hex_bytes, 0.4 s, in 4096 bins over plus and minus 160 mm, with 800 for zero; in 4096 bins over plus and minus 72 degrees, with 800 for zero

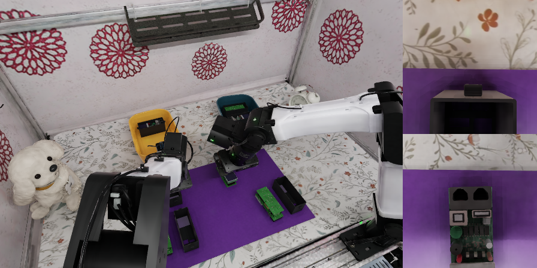R 88 575 452, -14 93 35, 94 1 35, 68. L -95 612 411, -15 89 43, 94 0 33, 54. Camera 651, 0 69 72, 100 0 0

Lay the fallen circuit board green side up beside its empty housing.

80A7F47F67FE8048004318057F0801800800800694
